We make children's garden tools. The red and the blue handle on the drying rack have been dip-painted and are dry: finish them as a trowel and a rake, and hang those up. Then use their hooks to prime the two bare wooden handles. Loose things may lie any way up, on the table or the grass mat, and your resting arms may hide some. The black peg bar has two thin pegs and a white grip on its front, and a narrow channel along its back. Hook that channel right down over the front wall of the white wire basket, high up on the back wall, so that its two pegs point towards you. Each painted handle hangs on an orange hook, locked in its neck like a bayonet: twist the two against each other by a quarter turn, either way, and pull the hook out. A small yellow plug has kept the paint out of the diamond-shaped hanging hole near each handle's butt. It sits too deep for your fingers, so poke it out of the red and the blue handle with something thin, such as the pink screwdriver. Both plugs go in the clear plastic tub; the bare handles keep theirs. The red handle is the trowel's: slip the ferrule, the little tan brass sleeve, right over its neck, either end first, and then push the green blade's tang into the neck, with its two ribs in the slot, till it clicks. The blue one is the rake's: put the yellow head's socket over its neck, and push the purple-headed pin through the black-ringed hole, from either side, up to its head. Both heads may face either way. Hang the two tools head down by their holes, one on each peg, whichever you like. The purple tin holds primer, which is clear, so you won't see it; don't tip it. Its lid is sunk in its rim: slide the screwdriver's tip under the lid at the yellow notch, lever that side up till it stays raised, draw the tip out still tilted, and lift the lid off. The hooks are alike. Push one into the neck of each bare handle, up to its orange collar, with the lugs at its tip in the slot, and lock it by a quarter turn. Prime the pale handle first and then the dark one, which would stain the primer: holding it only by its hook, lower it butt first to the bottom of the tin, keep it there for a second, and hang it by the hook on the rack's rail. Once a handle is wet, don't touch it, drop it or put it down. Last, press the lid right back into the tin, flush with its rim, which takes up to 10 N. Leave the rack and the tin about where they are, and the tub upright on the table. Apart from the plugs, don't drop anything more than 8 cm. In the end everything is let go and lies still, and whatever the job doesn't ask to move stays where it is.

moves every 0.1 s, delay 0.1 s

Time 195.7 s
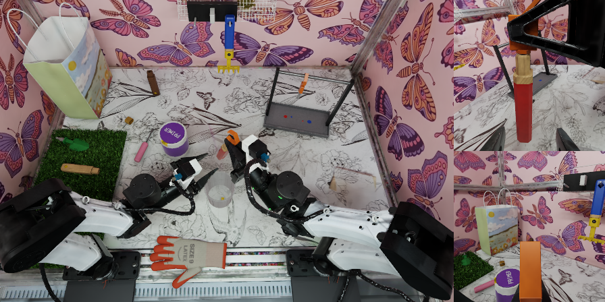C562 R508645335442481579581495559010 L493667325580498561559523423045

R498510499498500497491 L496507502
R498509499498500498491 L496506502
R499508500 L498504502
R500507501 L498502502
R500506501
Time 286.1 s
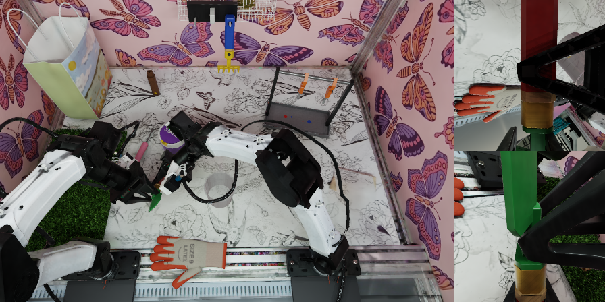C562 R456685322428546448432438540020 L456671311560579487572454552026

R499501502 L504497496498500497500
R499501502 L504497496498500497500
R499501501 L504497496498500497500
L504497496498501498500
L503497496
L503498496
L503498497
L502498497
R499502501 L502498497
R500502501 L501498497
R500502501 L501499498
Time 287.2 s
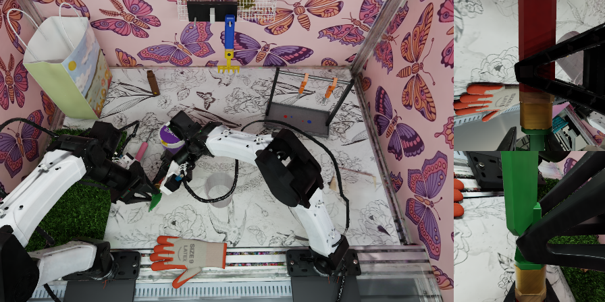C562 R456684322428545447433438540020 L457671311561578486571453552026

R500503502 L500499498
R500503502
R500503501
R500503501
R500503501 L496496496498501500500
R500503501 L493493493497501500500
R500503501 L488485491497502501500
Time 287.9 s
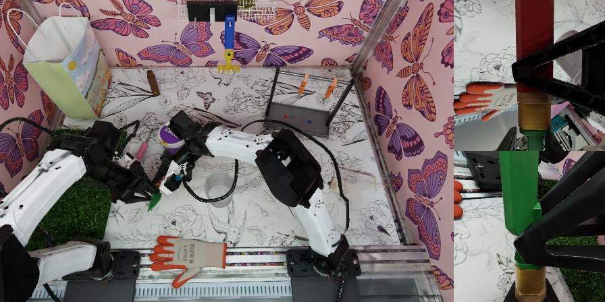C562 R456684321427544447433438540020 L456670311561578486572453552026

R501504502 L483480490
R501504504 L479482496502504504505
R502504505 L476489500506506507505
R503502502502501497490 L472500507510509512506
R504500499502501496490 L469507514512511515500
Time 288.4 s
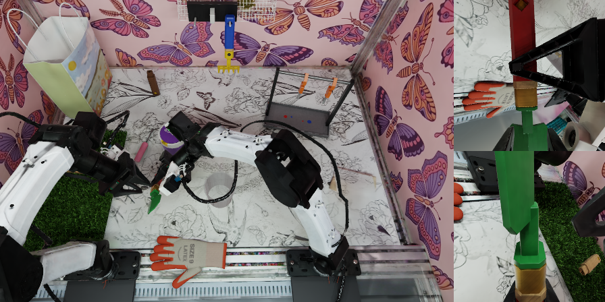C562 R455684321428544447433437540020 L450663314558581492574451547031

R509490496503501496490 L469513522514513517505
R512480493504501496490 L469517528515514518500
R511479493505501497490 L476514522513511514500
R519474492505500499490 L479516526513512514500
R528477492503500500490 L481518530514513515500
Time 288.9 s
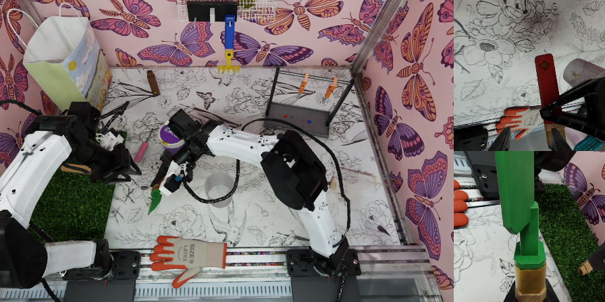C562 R457677319428545447432437539020 L443668323544590500586458529036

R527486494 L484516526511512513500
R526490496 L485518530512513513506
R525493498501501500490 L485518533514514514506
R522496498 L488516529512512513500
R518496498 L487518532512513514500
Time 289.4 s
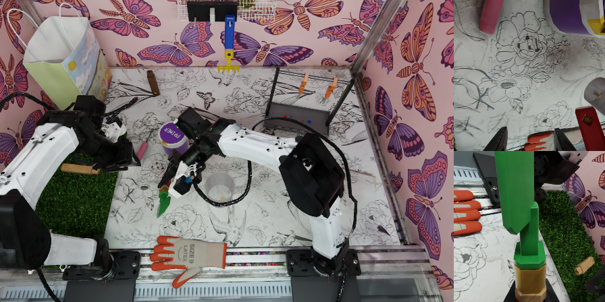C562 R466674316428546448432438539020 L439675334532594508594467512041

R513494498500500501490 L486519535513514515500
R511495498 L488516530511512513500
R510496498 L488517533512513514505
R508495499 L488516534512514515505
R507496498 L489516530510512514500
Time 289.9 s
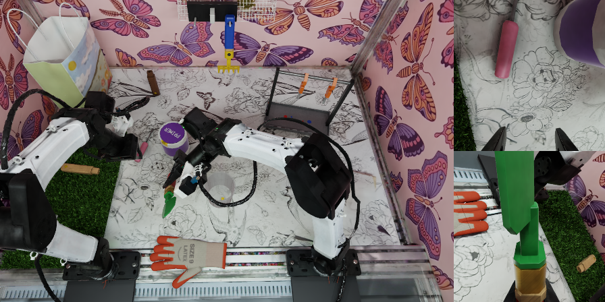C562 R467674316428546448432438539020 L437682342522597514598478498044

R507495498 L490515528509511513500
R507495499 L492512524508510512500
R505496499 L493511522507509511500
R503498499 L494509518506508509500
R502501499 L494508514505507508500
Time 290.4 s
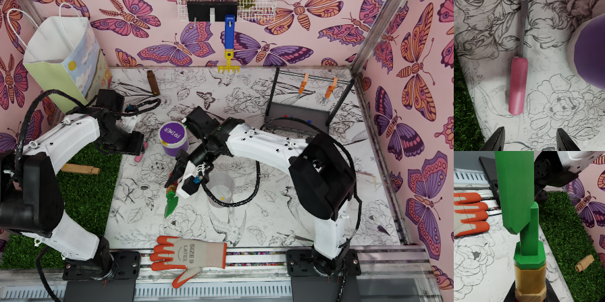C562 R469672316428545448433437539020 L436689351512597521598491484046

R501502499 L495507512504506507500
L496507510503505506500
L496507508502504506500
L496507508502504506500
L497506508502504506500
